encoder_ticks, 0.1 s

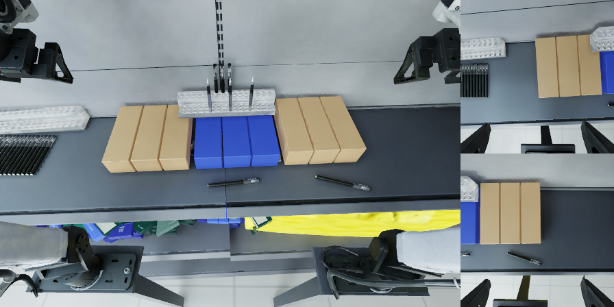R joints -13 78 99 -84 -6 -12, 275 -355 306, 47 0 -88, 1 -100 0, 92. L joints 12 78 99 -84 5 12, 276 354 303, 46 1 -89, -1 -100 -2, 92. Camera -84 0 557, 59 0 -80, 1 -100 0
1902,2931,3175,1087,1985,1911,92,2183,2931,3170,1088,2109,2183,92

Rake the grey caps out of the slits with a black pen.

1922,2924,3160,1092,1994,1912,92,2183,2931,3170,1088,2109,2183,92
